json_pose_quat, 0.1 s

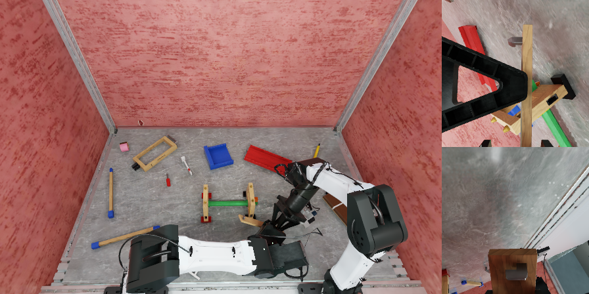R 193 -150 105, -45 52 -72, -89 -24 38, 27. L 181 -111 131, 77 -20 -60, -44 50 -74, 33. Camera -101 51 885, 63 -2 -77, -1 -100 1
{"right": {"position": [0.193, -0.150, 0.105], "rotation": [0.049, -0.696, 0.614, 0.368], "gripper": 0.027}, "left": {"position": [0.181, -0.111, 0.131], "rotation": [0.335, -0.401, 0.800, -0.294], "gripper": 0.033}}

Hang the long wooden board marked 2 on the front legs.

{"right": {"rotation": [0.050, -0.696, 0.614, 0.368], "gripper": 0.000}, "left": {"position": [0.182, -0.109, 0.125], "rotation": [0.330, -0.400, 0.805, -0.289], "gripper": 0.032}}
